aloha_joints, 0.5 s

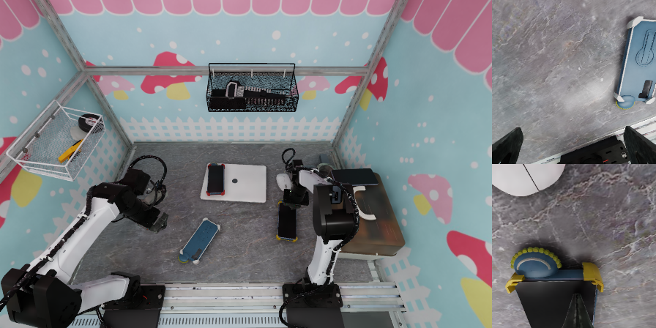R joints 3 110 72 -52 -1 12, 335 -284 30, -2 1 -100, -15 -99 -1, 0. L joints -11 70 61 -71 3 14, 219 256 157, 14 -7 -99, -42 -91 1, 100. Camera -115 -71 896, 63 -1 -78, -1 -100 1
[-0.192, 1.225, 1.063, -1.240, 0.045, 0.249, 1.00, 0.059, 1.917, 1.248, -0.914, -0.014, 0.206, 0.00]

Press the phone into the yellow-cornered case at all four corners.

[-0.192, 1.225, 1.063, -1.240, 0.045, 0.249, 1.00, 0.089, 1.749, 1.094, -0.922, -0.004, 0.224, 0.00]
